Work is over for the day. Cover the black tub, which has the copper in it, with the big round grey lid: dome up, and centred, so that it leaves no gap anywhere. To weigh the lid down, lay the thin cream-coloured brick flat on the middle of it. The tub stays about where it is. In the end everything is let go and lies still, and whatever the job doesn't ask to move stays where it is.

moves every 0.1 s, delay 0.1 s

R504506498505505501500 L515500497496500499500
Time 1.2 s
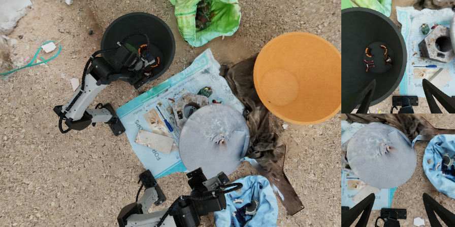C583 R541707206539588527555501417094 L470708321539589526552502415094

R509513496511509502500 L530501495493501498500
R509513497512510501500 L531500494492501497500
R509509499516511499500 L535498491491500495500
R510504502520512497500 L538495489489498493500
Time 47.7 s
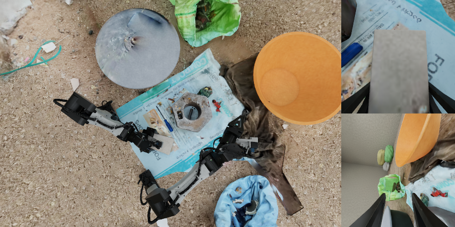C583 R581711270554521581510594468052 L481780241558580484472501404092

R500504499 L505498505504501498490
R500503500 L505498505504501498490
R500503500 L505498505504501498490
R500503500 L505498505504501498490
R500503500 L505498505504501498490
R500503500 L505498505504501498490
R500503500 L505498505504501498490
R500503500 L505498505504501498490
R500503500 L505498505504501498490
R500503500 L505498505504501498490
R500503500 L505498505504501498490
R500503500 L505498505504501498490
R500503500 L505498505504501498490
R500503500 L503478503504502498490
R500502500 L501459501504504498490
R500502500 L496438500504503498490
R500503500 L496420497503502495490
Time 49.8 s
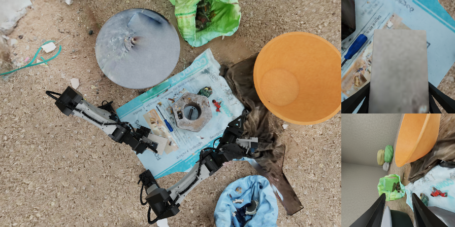C583 R581711270554522581510594468052 L470767243543589488468503405092

L523426503496491480490
R500502500 L526416515496487480490
R500502500 L529426513496488479490
L529417524497484479490
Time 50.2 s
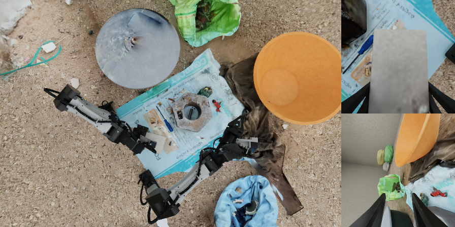C583 R581711270554522581510594468052 L469759244543590491472504404092

L529428520496487478490
L530421531497483478490
L529430525497486478490
L530422534499483479490
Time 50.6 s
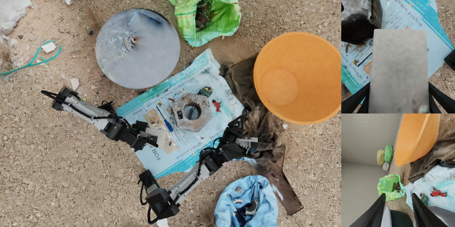C583 R581711270554522581510594468052 L471750252543590497485504401092

L528430525499487478490
L529422534499484478490
L527433526500488479490
L527425536501485480490
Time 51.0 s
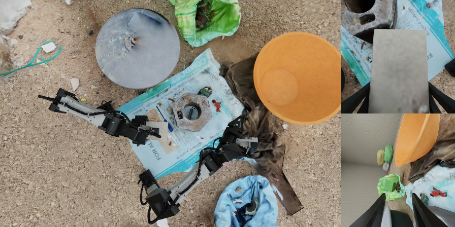C583 R581711270554522581510594468052 L473742258545589501496504400092

L525435526502489480490
L522443519502492481490
L520452511503497480490
L518457509503498481490
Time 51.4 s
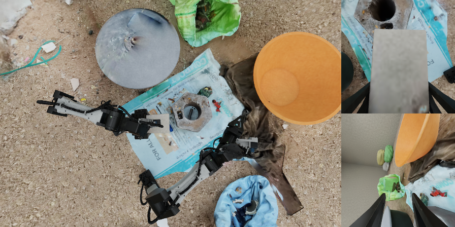C583 R581711270554522581510594468052 L475735264546589506506503400092

L520456508503498481490
L521456508502498480490
L522455508502498480490
L522455507502498479490
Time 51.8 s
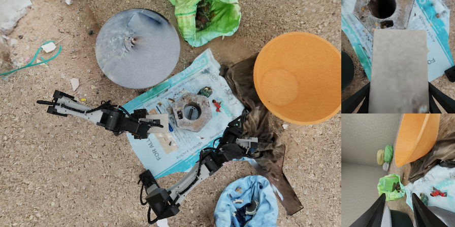C583 R581711270554522581510594468052 L474735264544589506506504400092

L522455507502498479490
L522455507502498479490
L522455507502498479490
L522455507502498479490
L522455507502498479490
L521456507502498480490
L519461506502498481490
L516470505502498485490
L514479504501498488490
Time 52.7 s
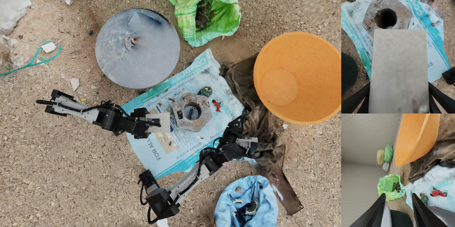C583 R581711270554522581510594468052 L476729265551586507506504400092

L514481503501499489490
L513481502501499489490
L513481502501499489490
L513481502500498489490
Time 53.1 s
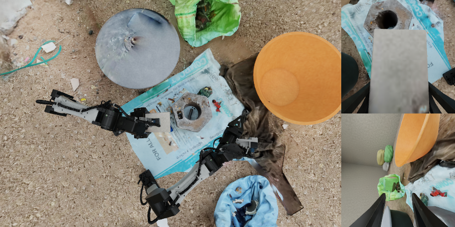C583 R581711270554522581510594468052 L476729265551585507506505400092

L513481503500498489490
L513481502500498489490
L513481502500498489490
L513481502500498489490
L513481502500498489490
L513481502500498489490
L513482502500499490490
L512484501500499491490
L510488500499499493490
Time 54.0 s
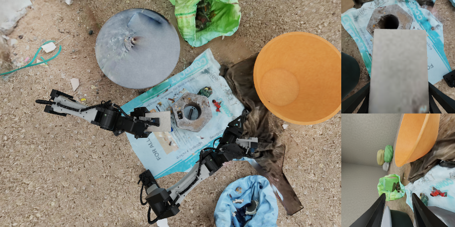C583 R581711270554522581510594468052 L478726266555583509507505400092

L508492500500500495490
L506494500500500496490
L506494500500500496490
L506494500499500496490
L506494500499500496490
L506494499499500496490
L506494499499500496490
L506494499499500496490
L506494499499500496490
L506494499499500496490
L505495499499500497490
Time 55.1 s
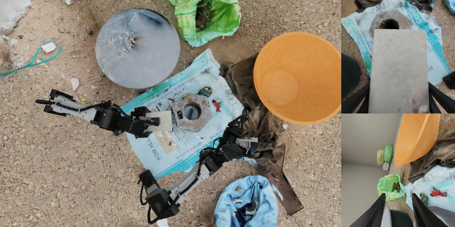C583 R581711270554522581510594468052 L479726266557582509508506400092

L504496499
L503497500
L502498500
L502498500
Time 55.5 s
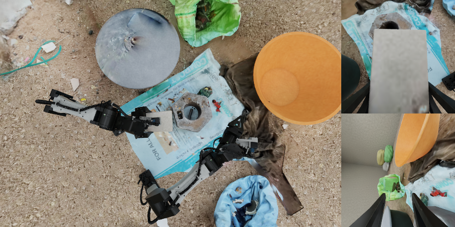C583 R581711270554522581510594468052 L479725266558581509508505400092

L502498500
L502498499
L503484519500496499490
L505470538500492499490
L502457551500488499490
L497457551500488502490
L493469544498489507490
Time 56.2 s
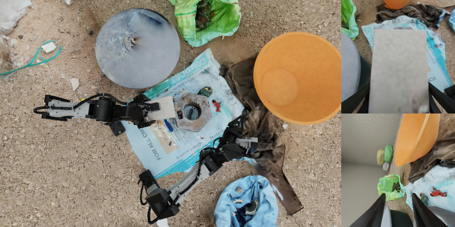C583 R581711270554522581510594468052 L482711281564575519524505403092

L492480541496489511490
L494493536494490512490
L496500532493491511490
L497504528493491509490
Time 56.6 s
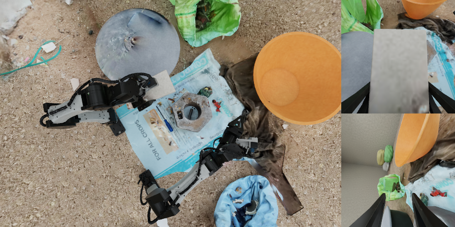C583 R581711270554522581510594468052 L480697300558574534544507410092

L500509513492496508490
L501509516492495506490
L500508522492493505490
L500506530493490505490
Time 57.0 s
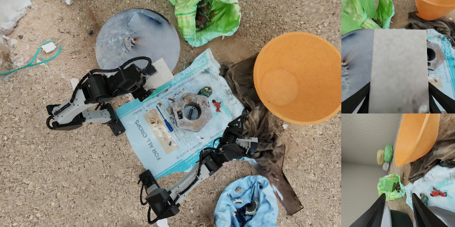C583 R581711270554522581510594468052 L478694311550577540556507417092

L499507536494488504490
L500508535494488503490
L498510537494488503490
L501511524494492503490
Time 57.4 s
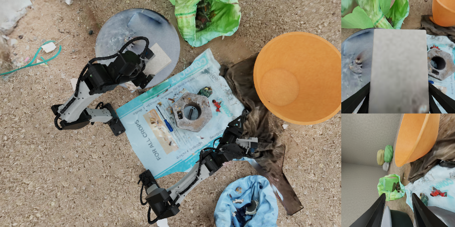C583 R581711270554522581510594468052 L475692325542577548569507428092

L500512525494493502490
L499512528494493502490
L497512536494491501490
L499512529494493501490
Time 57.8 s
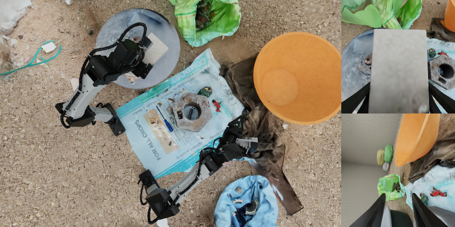C583 R581711270554522581510594468052 L472692336535577553578507437092

L500515528494495501490
L501514530494496500490
L499513537495495500490
L500512531495497499490
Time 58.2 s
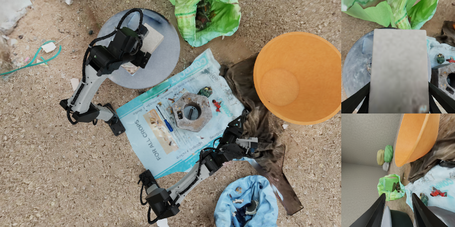C583 R581711270554522581510594468052 L468694346528579555584507446092

L500515530495498499490
L501516531496499498490
L500516537496498497490
L503513530497499497490
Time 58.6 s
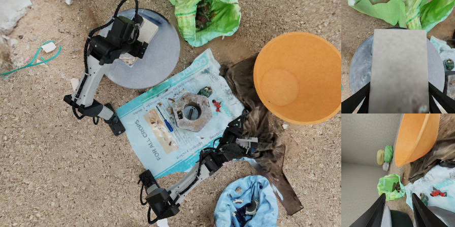C583 R581711270554522581510594468052 L463697356522581555588508453092

L503514531498499496490
L502515532498500495490
L504514526498501495490
L507523519498502496490
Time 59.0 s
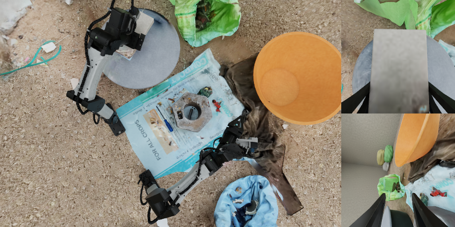C583 R581711270554522581510594468052 L459700365519580557591508458092

L512532510498504496490
L514544501495505497490
L510548493493505498490
L507541485491505498490
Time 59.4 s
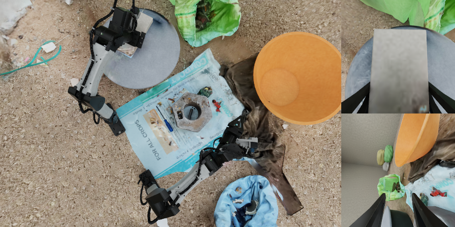C583 R581711270554522581510594468052 L459711370516583554591509459092

L504534481491505498490
L502546477485504502490
L500557471479504504490
L497570464472504507490
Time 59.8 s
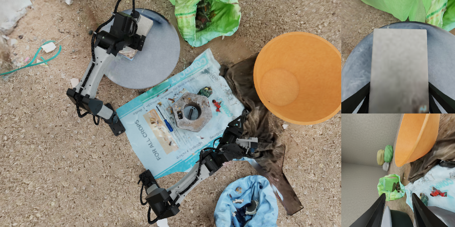C583 R581711270554522581510594468052 L458714369518581556591508459092

L496570465472504508490
L496569464471504508490
L496569464471504508490
L496569465471504509490
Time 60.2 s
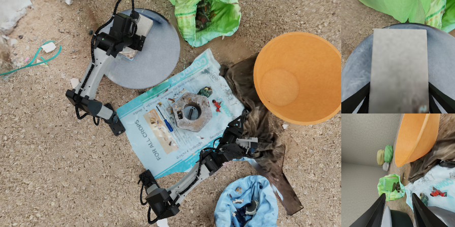C583 R581711270554522581510594468052 L458714369518580558591508460092

L497569464471504509490
L496569464470504509490
L496569465470504509490
L496569465470504509490
L496569465470504509490
L496569465470504509490
L496569465470504509490
L495568465471504509490
L494566465472503509490
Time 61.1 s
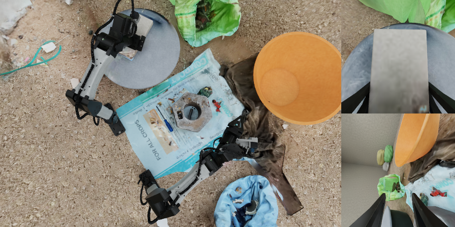C583 R581711270554522581510594468052 L458714369519580557591507459092

L500500500500500500490
hold
L501503499
L501504498
L501504498
L502496495496502499490
L503488491494504498490
